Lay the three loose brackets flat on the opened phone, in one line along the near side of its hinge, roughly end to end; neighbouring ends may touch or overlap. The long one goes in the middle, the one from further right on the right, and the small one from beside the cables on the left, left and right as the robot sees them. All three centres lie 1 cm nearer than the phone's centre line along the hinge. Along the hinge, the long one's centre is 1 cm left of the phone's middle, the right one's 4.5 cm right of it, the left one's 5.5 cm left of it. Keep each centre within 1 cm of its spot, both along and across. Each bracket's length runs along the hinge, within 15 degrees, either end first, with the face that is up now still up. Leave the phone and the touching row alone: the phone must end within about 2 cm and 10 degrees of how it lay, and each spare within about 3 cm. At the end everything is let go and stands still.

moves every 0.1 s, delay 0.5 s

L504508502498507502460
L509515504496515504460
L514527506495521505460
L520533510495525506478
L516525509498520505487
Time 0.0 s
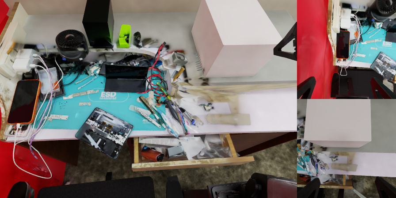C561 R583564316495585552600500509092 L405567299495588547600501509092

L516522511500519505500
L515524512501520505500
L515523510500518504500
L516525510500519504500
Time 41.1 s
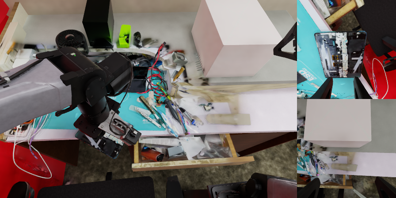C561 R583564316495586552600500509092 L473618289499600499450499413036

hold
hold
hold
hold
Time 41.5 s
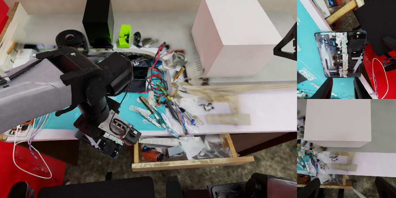C561 R583564316495586552600500509092 L473618289499600500450499413036

hold
hold
hold
hold
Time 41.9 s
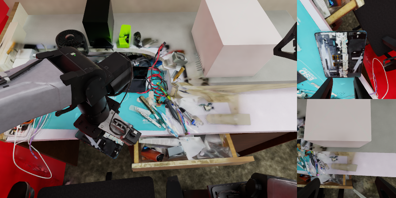C561 R583564316495586552600500509092 L473618289499600500450499413036

done
